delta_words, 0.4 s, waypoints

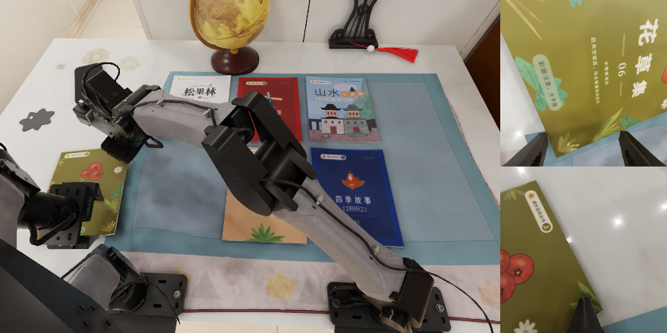R -322 530 376, -55 80 23, 37 -1 93, 0. L -327 511 191, 2 96 27, 2 -27 96, 71. Camera 545, -2 86 51, 100 2 0

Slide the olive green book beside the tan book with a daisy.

R left 8 up 10 away 14 tipaway 1 tipleft 4 open 1 L down 9 near 20 tipnear 4 tipleft 1 close 1
